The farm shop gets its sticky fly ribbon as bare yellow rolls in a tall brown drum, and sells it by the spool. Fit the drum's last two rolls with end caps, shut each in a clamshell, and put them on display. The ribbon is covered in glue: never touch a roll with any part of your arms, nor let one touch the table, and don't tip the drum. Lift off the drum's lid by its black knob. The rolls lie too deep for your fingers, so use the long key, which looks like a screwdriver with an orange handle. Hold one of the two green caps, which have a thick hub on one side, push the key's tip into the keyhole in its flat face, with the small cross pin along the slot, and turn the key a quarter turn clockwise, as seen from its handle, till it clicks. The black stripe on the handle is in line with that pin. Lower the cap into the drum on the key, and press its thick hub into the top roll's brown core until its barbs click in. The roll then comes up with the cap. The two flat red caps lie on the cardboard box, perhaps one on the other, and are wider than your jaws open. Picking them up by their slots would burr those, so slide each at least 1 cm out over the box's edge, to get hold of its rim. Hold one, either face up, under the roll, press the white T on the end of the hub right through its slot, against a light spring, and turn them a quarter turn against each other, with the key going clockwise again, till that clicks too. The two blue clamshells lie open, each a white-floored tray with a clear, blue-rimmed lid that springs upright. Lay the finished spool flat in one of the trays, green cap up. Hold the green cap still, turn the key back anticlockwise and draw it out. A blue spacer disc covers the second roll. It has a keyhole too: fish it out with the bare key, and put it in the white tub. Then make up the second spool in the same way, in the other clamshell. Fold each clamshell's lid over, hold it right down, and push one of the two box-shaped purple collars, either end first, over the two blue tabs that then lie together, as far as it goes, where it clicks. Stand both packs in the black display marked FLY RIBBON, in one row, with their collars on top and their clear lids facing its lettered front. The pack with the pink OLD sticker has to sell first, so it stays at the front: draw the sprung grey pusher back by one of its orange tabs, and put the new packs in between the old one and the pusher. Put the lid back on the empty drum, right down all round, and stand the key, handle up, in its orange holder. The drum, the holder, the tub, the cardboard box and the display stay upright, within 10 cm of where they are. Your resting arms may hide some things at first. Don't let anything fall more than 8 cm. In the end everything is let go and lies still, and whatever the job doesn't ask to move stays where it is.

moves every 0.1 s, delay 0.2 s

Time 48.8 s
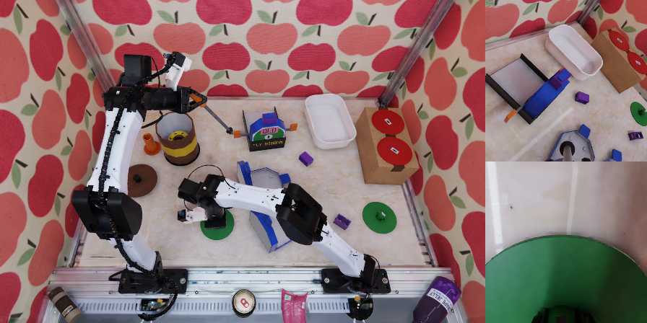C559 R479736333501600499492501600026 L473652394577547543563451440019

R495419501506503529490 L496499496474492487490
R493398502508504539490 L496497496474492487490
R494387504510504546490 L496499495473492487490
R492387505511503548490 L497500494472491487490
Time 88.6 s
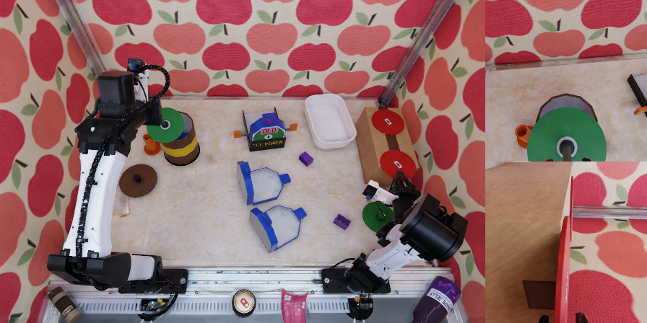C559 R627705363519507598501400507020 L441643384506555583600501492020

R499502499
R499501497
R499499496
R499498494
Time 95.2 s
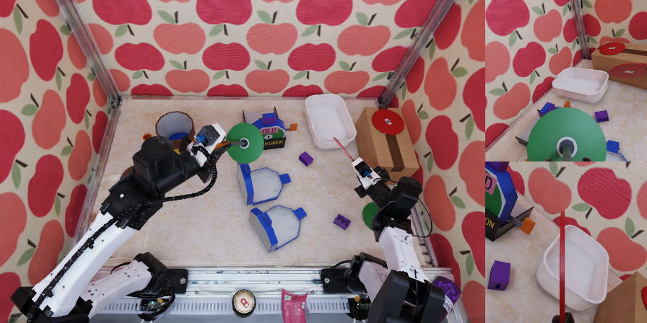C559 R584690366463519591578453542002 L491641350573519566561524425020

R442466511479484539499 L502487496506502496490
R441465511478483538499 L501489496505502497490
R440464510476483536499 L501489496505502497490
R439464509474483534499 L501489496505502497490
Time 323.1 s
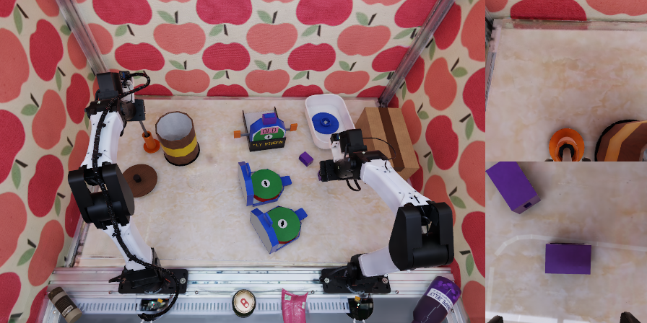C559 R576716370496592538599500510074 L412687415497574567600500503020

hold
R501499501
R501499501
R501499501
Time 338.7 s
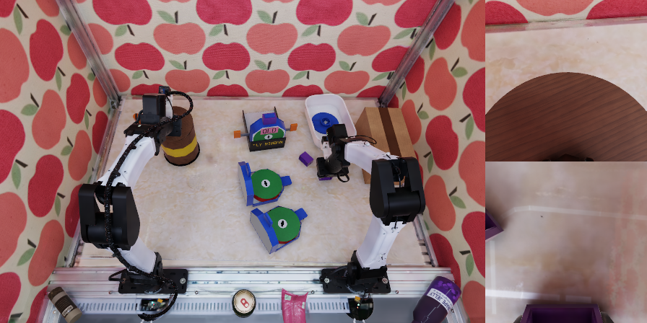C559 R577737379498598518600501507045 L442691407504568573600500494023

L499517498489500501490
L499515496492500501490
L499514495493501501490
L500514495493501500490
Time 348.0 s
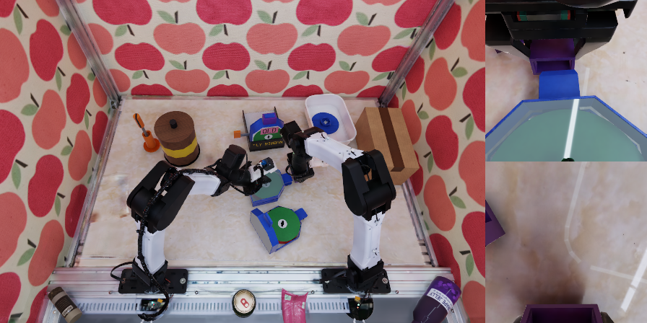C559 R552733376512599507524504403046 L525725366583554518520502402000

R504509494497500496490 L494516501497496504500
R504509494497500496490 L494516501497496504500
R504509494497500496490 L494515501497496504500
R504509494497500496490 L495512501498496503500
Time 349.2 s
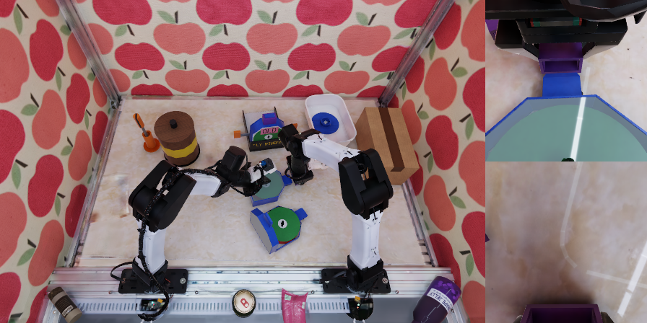C559 R553735374516599506524502403046 L524727367582554519522501402000

L496509499498499503500
R498499499 L496509499498499503500
R496499498499501500490 L496509499498499503500
R493498498 L496509499498499503500
R491498499 L496509499498499503500
R490497500 L496509499498499503500
R492497502 L496509499498499503500
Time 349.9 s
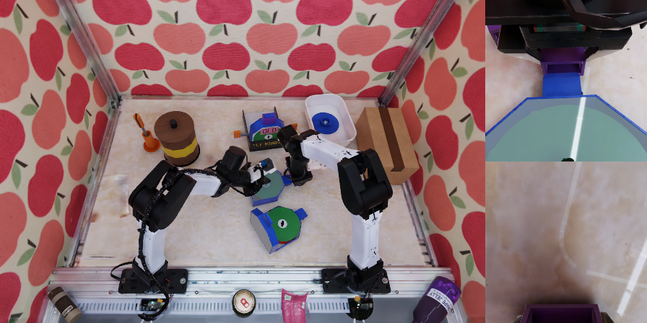C559 R552735373516599505523501403046 L524727367582554519522501402000

R493497503500499501490 L496509499498499503500
R493497503 L496509499498499503500
R494497504 L496509499498499503500
R494498504 L496509499498499503500
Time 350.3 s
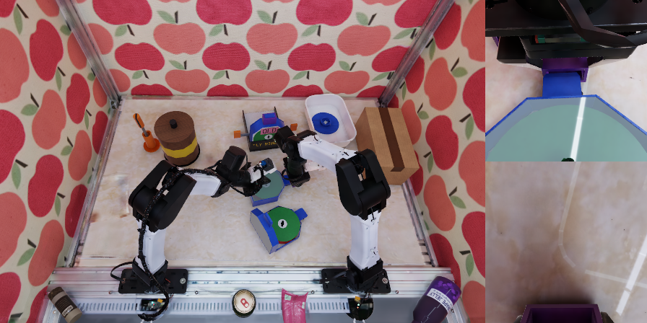C559 R550735373517599505524501403046 L524727367582554519522501402000

R495498503 L496509499498499503500
R496498503 L496509499498499503500
R497498503 L496509499498499503500
R497498503 L496509499498499503500
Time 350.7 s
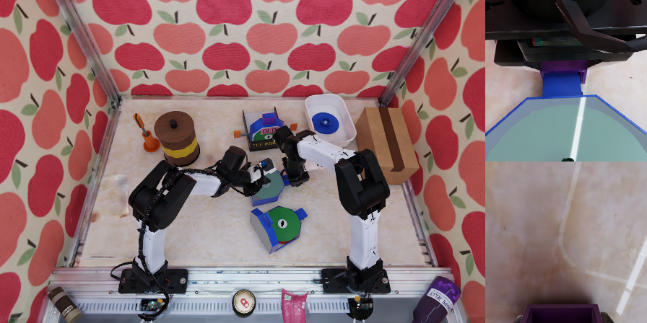C559 R549735373517598505524501403046 L524727367582554519522501402000

R497498502 L496509499498499503500
R498499501 L496509499498499503500
L496509499498499503500
L496509499498499503500
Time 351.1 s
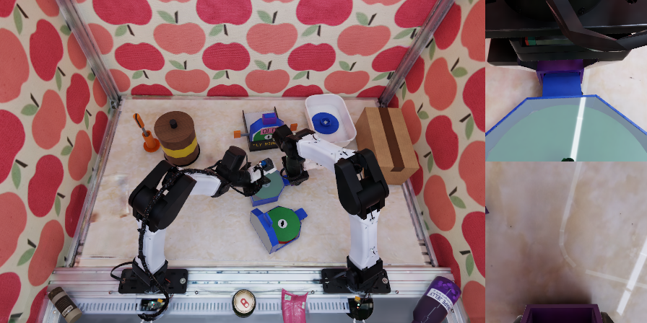C559 R549735374516599505524501403046 L524727367582554519522501402000

L496509499498499503500
R498500499 L496508499498499503500
R497500499 L497507499
R493500498 L497506500499499501500
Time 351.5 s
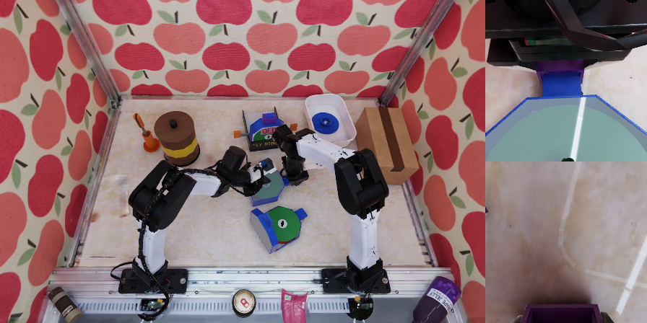C559 R549735374516599505524501403046 L524727367582554519522501402000

R490500497500501500490 L498505500500499500500
R486499496 L498505500500499498500
R484498495 L498504500500500496500
R489499496 L499504500500500497500
R490498497 L499505498499500497500
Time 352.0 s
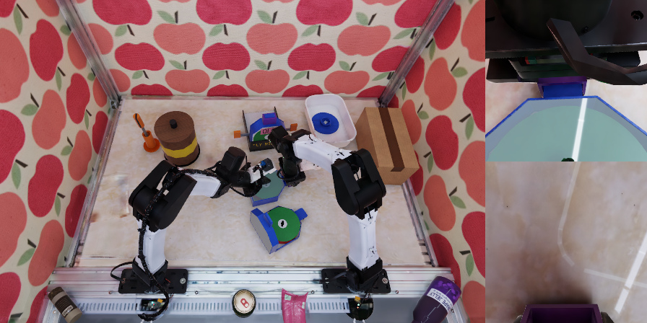C559 R545735373516599504525500403046 L525727367583552520522502403000

R488499497 L498505498499500497500
R487499497 L497505497499501497500
R490499498 L497505497
R490499498 L497506496497501499500
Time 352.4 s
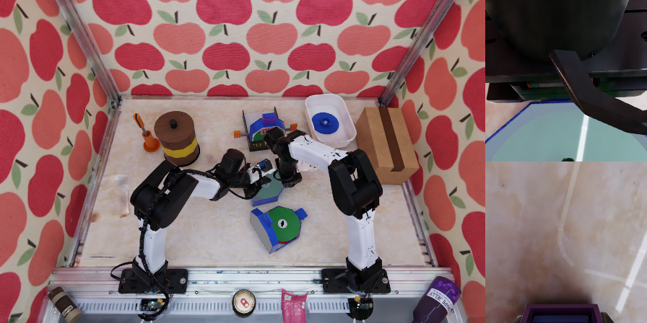C559 R543735372517598504524500403046 L525727367585549522523503403000

R487499497 L496507496497501499500
R485499497 L496508496497501499500
R484499497501498503490 L496509496496501500500
R484499497501498503490 L496510495496502501500
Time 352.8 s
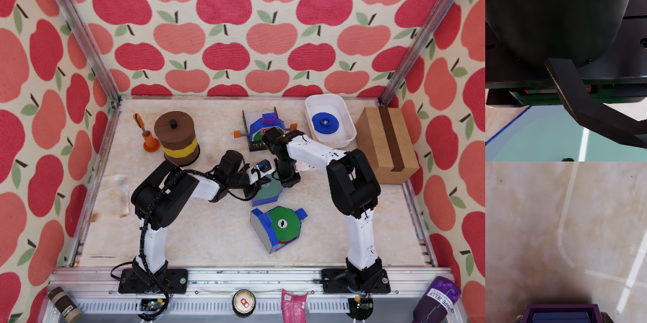C559 R542735372518598504523500403046 L525727367586546523524504403000

R486499498501498503490 L496510495495502502500
R486499498501498503490 L496510495495502502500
R486499498501498504490 L496510495495501502500
R487499498501498504490 L496510495496501502500
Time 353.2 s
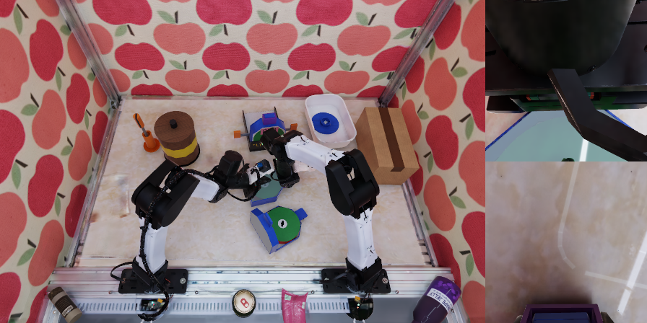C559 R542735371519598504523500403046 L525727368586545523524504403000

R487499498501498504490 L496510495496501502500
R488499498501498503490 L496510494496502502500
R491499498500499503490 L496510494495502503500
R495499499 L496510494495502503500
R497499500 L496510494495501503500
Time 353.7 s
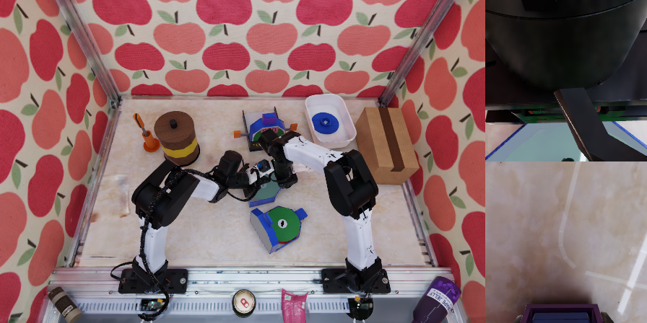C559 R540735371519598505523501403046 L525727368586545523524504403000

R497499500 L496510494495501503500
R497499500 L497510495496501502500
R497499500 L498510496497501501500
R498499500 L498514496497501500500
L497517496497501500500
R498499500 L496519495496501501500
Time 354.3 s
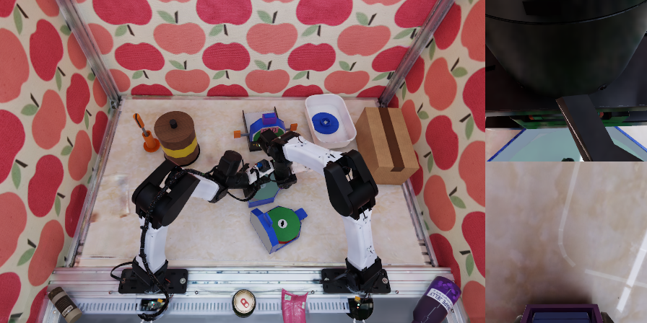C559 R539735371518598505524500403046 L525727368587544523524504403000

R498499499 L494521494495501503500
R496499499 L493522493494500504500
R494499498 L493523492493500505500
R492499498 L493522492492500505500
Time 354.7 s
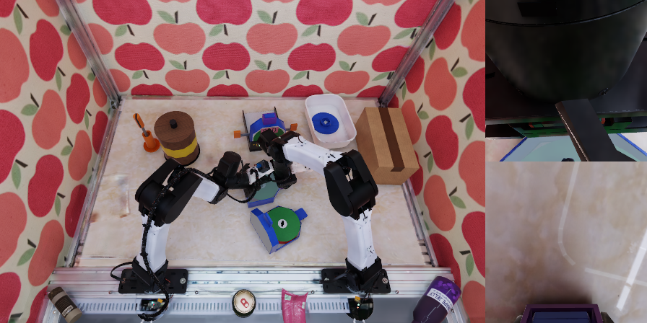C559 R539735371517598504524500403046 L526727368588540523523506403000

R490499498 L493523492492500506500
R491499498 L493523492492500506500
R494499499 L493523492492500506500
R497499501 L493522492492500506500
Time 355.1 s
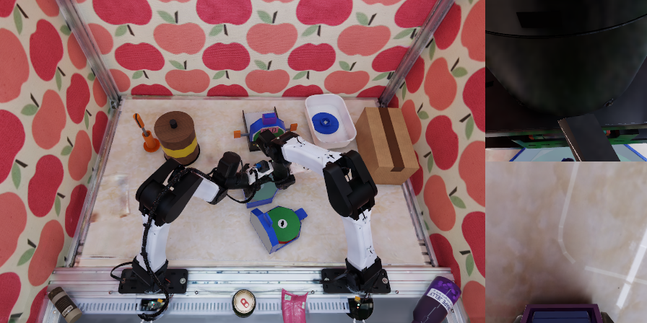C559 R537735370516599504524501403046 L526727368589540523523506403000

R497499501 L493522491492500506500
R497499501 L493522491492500506500
R498499501 L494522491492500506500
L494522492492500506500
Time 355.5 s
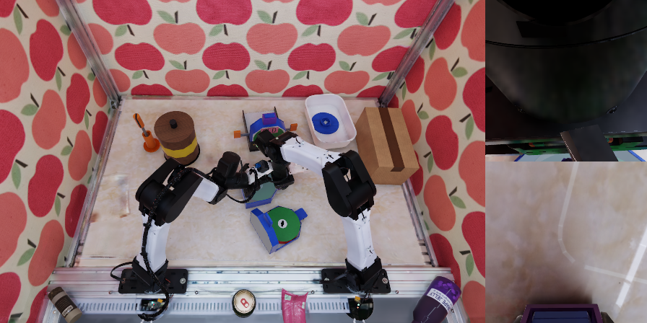C559 R536735370516599504524500403046 L525727368589539523523506403000

L494522492493500506500
L494522492493500506500
R499499500500500500518 L493521492492500507500
R499500500500500501518 L493521491491500507500
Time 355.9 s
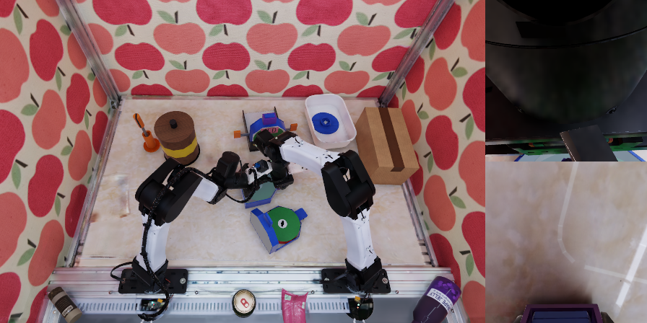C559 R536735370516599504524500403046 L525727369589539523523506403000

R497501500499499504516 L493516491492500507500
R498503501499499506500 L494512491492500507500
R500503501499499505500 L494512491492500507500
R499502501498498511500 L495510492493499507500
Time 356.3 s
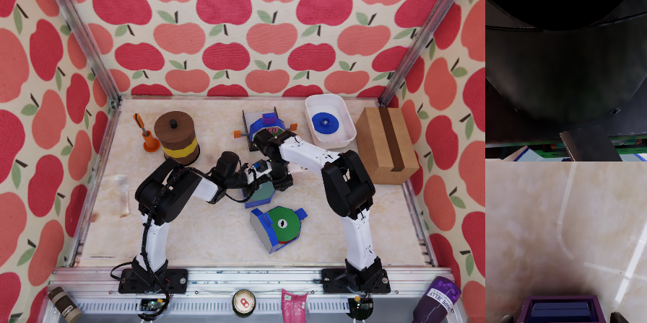C559 R534734370514599503524500403062 L525727369589539523523505403000

R498502501497498517500 L496508492494500506500
R498501501495498524500 L497507493494500505500
R499500501494499529500 L497507493495500505500
R501499501494499528500 L498507493495500505500
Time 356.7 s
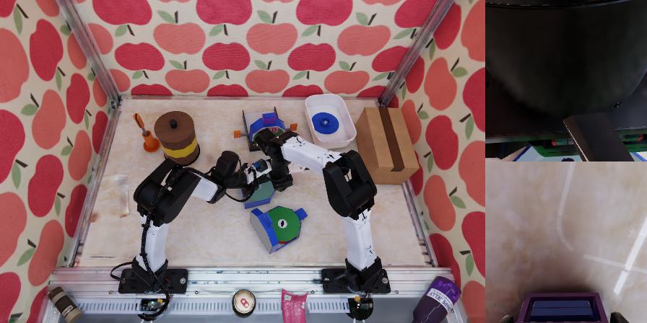C559 R533735370507600502525500403062 L524727368588541523523504403000

R504498501495500525500 L498507493495500505500
R509498501497501517500 L498507493495501505500
R513498501498502511500 L497507493495501504500
R515497502500502506500 L498507493495501504500
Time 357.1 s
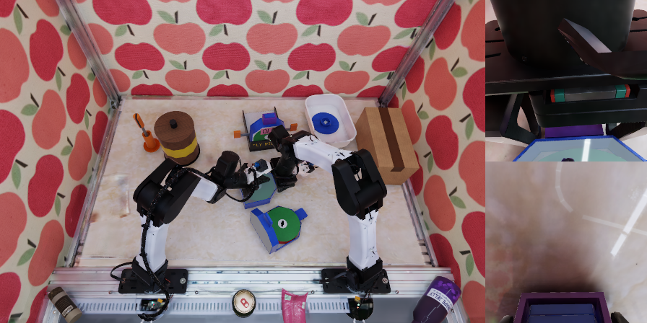C559 R531736369482598495525499403062 L524727368588541523523504403000

R515497502500502504500 L498507493495501504500
R516497502500502502500 L497507493495500504500
R516497502501503502500 L497507493495500504500
R516497502501503501500 L497507493495500504500
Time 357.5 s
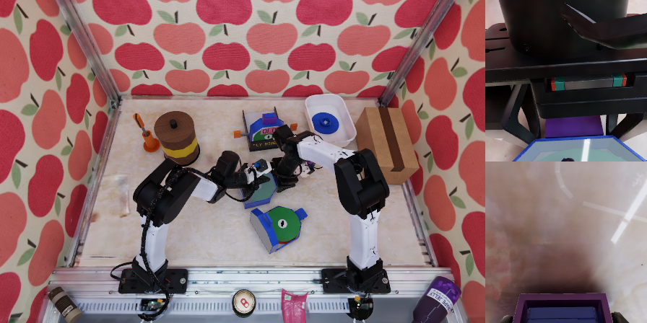C559 R531736369476597493526499403062 L524727368588541523523504403000

R516497502501503501500 L498507493495501504500
R514497501 L497507493495501504500
R513500501 L497507493495501504500
R510503501 L497507493495500504500
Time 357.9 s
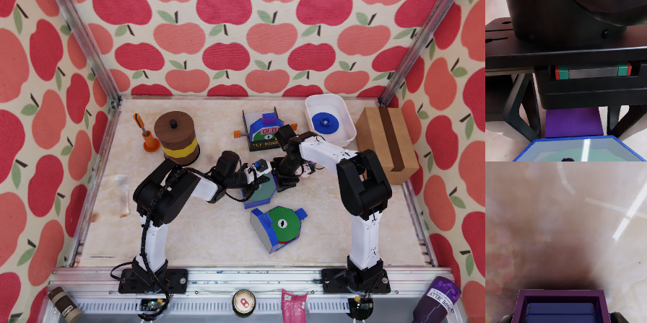C559 R531735369473596494525501403062 L524727368588541523523504403000

R507504500 L497507493495500504500
R504503500 L497507493495500504500
R504502500 L498507493495501504500
R503502500 L498507493495501504500
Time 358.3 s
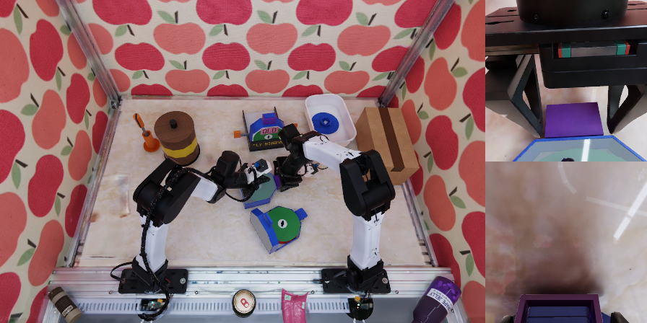C559 R533734369473596494524501403062 L524727368588541523523504403000

R503502500 L497507493495501504500
R502501500 L497507493495501504500
L497507493495500504500
L497507493495500504500
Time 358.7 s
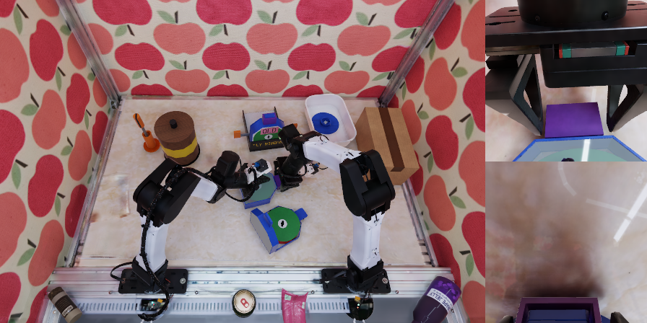C559 R534735369474596495524501403062 L524727368588541523523504403000

L497507493495500504500
R500501499499500500460 L497509493495500505500
R500501499499500500460 L496511493495500506500
R500501499499500500460 L496514493494500508500
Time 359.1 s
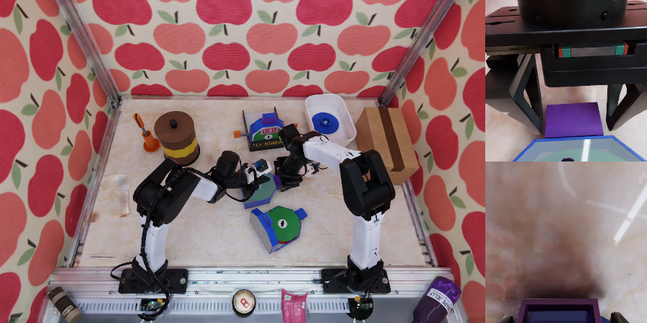C559 R534735369474597495524501403053 L524727368588541523523504403000

R500501499499500500460 L496517493494500509500
R500501499499500500460 L496519493494500510500
L496522493494500511500
R499501500 L496522493494500511500
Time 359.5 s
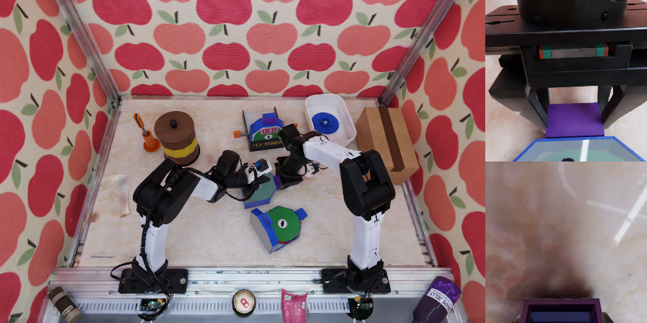C559 R534735369475597495524501403045 L524727368588542522523503403000

R498501500 L496522492494500510500
R496500500 L495522492494500509500
R495500500 L494521492494499509500
R492500499 L494521492494499509500
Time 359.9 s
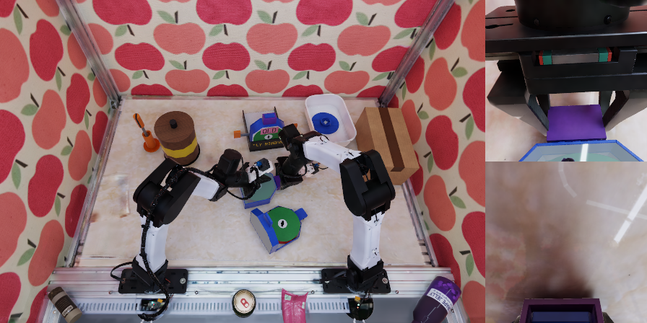C559 R534735369475597495524501403045 L525727369587544522523504403000

R490500499 L494521492494499509500
R489499499 L494521492494500509500
R488499499 L494521492494500509500
R487499499 L494521492494499509500
R487499499 L494521491494499508500
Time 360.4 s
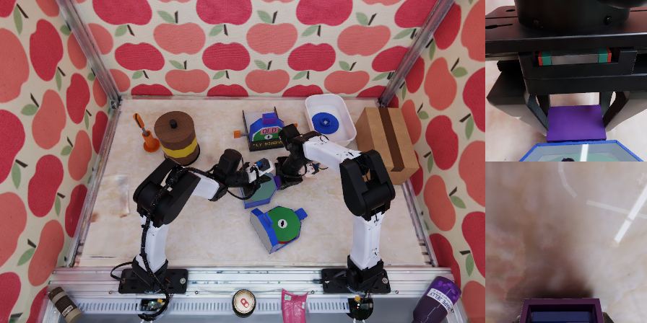C559 R534735369475597495523501403045 L525727369587544522523504403000

R488500499 L494521492494499508500
R489500499 L494521492494499508500
R490500499 L494521492494499508500
R490500499 L494521491494499508500
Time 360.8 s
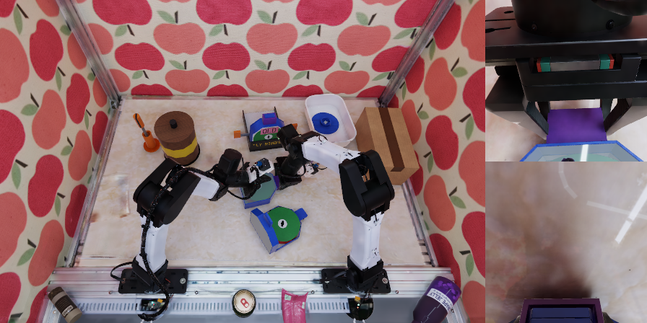C559 R533735369475597495522501403045 L525727369587544522522504403000

R490500499 L494521491494499508500
R491500499 L494521491494499508500
R491500498 L494521492494499508500
R492500498 L494521491494499508500
R492500498500499503490 L494521491494499508500
